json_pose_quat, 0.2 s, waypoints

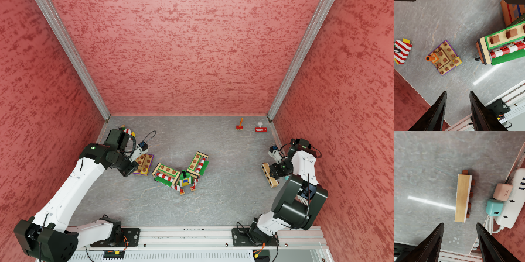R 261 -445 95, 18 4 -98, 28 -96 2, 58. L 248 239 192, 32 -9 -94, -69 -71 -17, 41. Camera -122 -36 893, 63 -1 -77, -1 -100 1
{"right": {"position": [0.261, -0.445, 0.095], "rotation": [0.005, -0.985, -0.144, -0.091], "gripper": 0.058}, "left": {"position": [0.248, 0.239, 0.192], "rotation": [0.021, -0.908, 0.383, -0.169], "gripper": 0.041}}

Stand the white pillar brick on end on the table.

{"right": {"position": [0.264, -0.452, 0.082], "rotation": [0.018, -0.987, -0.099, -0.126], "gripper": 0.059}, "left": {"gripper": 0.040}}
